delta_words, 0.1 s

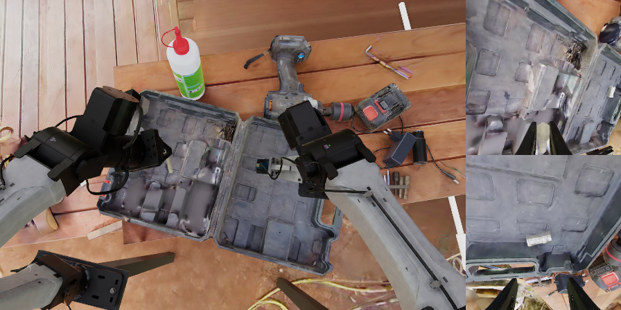R 180 668 135, 26 96 13, 11 -16 98, 53. L -140 647 175, 43 88 22, 89 -46 7, 15. Camera 769, 0 97 25, 100 0 0

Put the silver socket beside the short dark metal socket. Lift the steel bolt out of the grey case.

R left 6 down 6 away 7 tipnear 2 ccw 4 tipright 3 open 1 L right 1 tipaway 0 close 15
